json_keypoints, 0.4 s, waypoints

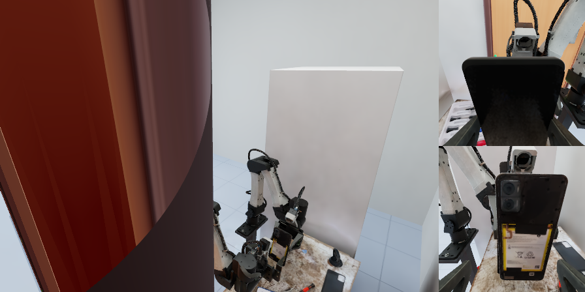R 247 -33 193, -1 100 0, 100 1 -4, 94. L 263 17 212, 4 -100 -1, -100 -4 7, 71. Camera 530 -649 874, -62 70 -36, 75 66 0
{"right": {"points": [249.2, -152.8, 193.1, 190.5, -33.6, 195.2, 304.4, -31.9, 191.2]}, "left": {"points": [258.2, 136.4, 212.7, 217.5, 14.7, 214.7, 308.5, 18.4, 208.8]}}

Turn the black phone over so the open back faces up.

{"right": {"points": [248.2, -139.1, 191.1, 190.6, -19.4, 191.8, 304.6, -18.8, 190.5]}, "left": {"points": [255.2, 135.4, 218.9, 230.3, 15.4, 219.0, 280.9, 15.5, 217.7]}}
